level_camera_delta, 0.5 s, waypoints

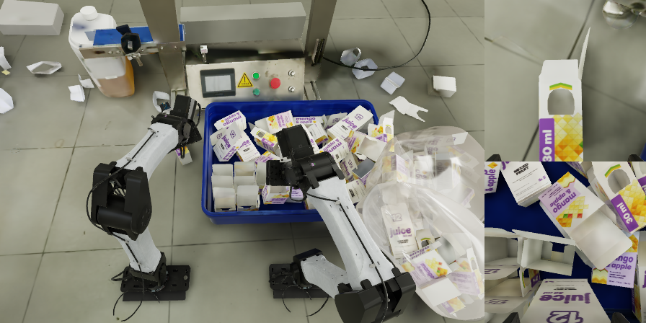R 125 670 340, -9 90 42, 100 8 5, 64. L -202 756 512, -23 87 44, 88 -1 47, 84. Camera 875, 2 87 49, 100 -2 0

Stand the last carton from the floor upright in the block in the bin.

R488525513502500500497 L486551524501500497488
